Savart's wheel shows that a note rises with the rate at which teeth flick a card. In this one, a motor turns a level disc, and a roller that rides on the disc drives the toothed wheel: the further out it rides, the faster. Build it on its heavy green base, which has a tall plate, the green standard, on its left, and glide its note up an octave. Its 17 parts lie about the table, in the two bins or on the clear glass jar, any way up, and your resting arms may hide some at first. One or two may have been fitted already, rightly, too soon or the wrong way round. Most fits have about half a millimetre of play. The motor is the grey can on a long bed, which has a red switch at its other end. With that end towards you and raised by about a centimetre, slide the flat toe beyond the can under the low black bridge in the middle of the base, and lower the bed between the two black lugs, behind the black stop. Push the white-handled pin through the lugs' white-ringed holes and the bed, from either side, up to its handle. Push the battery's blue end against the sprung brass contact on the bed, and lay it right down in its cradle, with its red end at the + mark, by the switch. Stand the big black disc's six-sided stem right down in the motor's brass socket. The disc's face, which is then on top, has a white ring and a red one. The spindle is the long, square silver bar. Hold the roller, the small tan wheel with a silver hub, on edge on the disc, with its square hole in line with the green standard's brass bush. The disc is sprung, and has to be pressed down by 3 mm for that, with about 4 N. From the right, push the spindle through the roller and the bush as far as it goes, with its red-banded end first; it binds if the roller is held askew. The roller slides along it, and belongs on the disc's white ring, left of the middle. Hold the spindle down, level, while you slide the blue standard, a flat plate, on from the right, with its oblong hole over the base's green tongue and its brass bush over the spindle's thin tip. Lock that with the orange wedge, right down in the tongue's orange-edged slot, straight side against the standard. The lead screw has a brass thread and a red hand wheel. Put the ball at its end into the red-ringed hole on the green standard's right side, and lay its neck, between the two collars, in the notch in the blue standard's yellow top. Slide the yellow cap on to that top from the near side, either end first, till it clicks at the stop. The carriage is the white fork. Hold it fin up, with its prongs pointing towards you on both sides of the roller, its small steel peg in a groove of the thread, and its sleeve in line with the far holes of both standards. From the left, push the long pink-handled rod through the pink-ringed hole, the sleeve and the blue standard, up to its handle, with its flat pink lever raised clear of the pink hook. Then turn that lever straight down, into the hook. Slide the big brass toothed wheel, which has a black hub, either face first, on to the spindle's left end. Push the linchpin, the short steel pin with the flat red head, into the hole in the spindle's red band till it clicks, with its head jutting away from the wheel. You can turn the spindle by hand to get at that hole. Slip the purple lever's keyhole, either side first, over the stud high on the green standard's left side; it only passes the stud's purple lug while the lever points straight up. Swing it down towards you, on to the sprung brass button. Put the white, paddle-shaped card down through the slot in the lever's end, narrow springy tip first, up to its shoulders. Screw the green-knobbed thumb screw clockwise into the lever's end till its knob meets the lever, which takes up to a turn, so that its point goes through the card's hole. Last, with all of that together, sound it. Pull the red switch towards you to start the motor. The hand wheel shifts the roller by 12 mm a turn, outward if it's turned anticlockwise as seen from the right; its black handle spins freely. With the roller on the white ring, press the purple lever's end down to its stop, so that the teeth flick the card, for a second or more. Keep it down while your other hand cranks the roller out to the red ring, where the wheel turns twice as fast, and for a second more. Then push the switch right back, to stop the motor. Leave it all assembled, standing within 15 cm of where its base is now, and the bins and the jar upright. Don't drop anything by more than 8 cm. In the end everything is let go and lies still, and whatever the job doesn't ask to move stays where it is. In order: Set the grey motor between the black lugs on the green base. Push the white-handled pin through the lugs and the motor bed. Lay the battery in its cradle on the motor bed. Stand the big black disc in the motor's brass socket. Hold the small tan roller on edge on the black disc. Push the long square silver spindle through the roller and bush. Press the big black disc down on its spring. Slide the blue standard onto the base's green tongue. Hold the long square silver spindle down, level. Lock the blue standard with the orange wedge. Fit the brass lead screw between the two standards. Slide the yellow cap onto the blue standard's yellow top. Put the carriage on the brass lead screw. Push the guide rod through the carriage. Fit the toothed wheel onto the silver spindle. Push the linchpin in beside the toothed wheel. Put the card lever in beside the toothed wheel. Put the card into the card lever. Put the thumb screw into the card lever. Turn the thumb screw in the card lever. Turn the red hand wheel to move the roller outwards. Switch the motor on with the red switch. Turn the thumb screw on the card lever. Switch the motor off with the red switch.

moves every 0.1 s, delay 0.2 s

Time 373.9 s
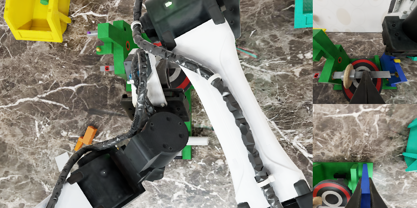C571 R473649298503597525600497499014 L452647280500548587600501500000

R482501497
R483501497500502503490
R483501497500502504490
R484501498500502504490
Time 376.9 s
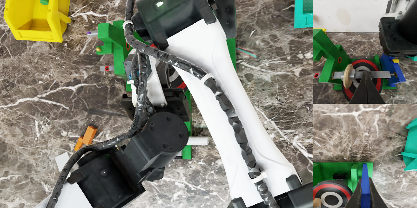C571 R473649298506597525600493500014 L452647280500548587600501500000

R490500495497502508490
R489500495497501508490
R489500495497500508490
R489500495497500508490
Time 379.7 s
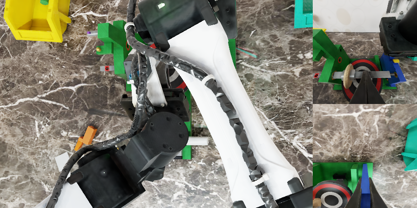C571 R473649298506596526600494499014 L452647280500548587600501500000

R496502499498501508490
R498502499498501506490
R498502499498501506490
R498502499498500506490
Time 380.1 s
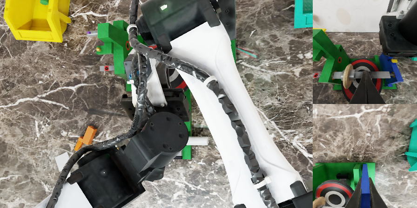C571 R472649298502597526600499497014 L452647280500548587600501500000

R498502499498500506490
R498502499498500505490
R497502499497500505490
R497502499497500505490
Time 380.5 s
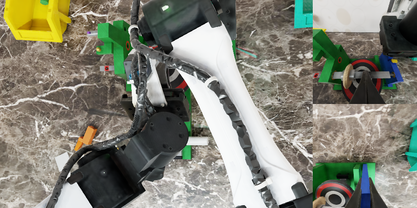C571 R472649298501596526600499497014 L452647280500548588600501500000

R498501499497500505490
R497501499497500505490
R497501499498500505490
R497501499498500505490
R497501499498500505490
R497501499498500504490
R497501499498500504490
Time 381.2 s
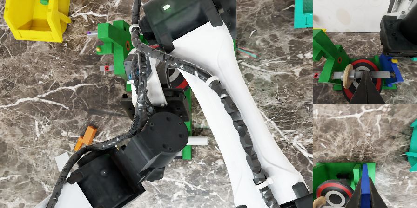C571 R472649298500597526600500497014 L452647280500548588600501500000

R497501499498501504490
R497501499498501504490
R497501499499500503490
R497501499499500503490
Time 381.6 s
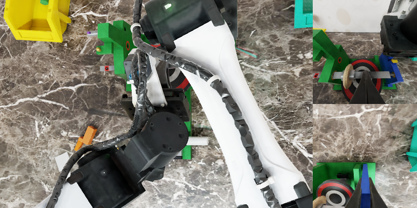C571 R472649298500597525600501497014 L452647280500548588600501500000

R497501499
R497501499
R496501499
R494501499
R493501499
R492501499
R491501499
R489501499
R488501499
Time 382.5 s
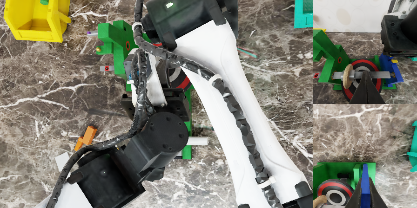C571 R472649298499597525600502497014 L452647280500548588600501500000

R487501499
R486501499500500503490
R485501499501500503490
R484501499
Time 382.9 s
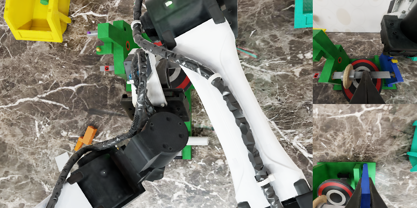C571 R472649298499597524600501498014 L452647280500548588600501500000

R483501499501500502490
R482501499
R482501499501500501490
R481501499501499500490
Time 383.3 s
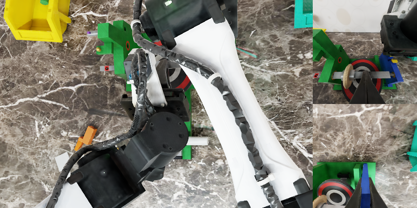C571 R472649298499597524600501498014 L452647280500548588600501500000

R481501499502500499490
R481501499
R481501499503499500490
R481501499503498500490
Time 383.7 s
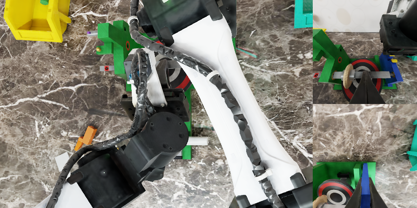C571 R472649298500598522600500496014 L452647280499549587600501500000

R481501499503498500490
R482501499503497500490
R482501499503497500490
R482501499503497500490
